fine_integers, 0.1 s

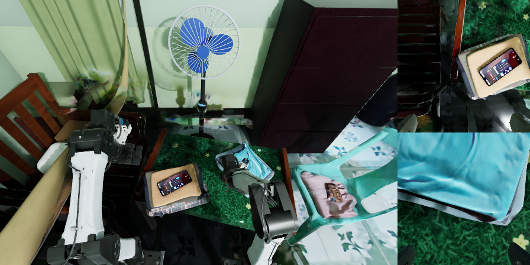R 366 -181 99, 42 -25 -87, -54 -84 -1, 95. L 277 270 379, 45 1 -89, 1 -100 -1, 95. Camera -94 -17 943, 68 4 -74, 9 -100 2
36587,-18129,9851,28050,-8220,7315,9460,27685,26962,37947,-30462,-96,-7192,9460

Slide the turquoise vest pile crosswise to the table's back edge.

36491,-17925,9740,27277,-9361,6934,9460,27681,26959,37950,-30463,-94,-7193,9460
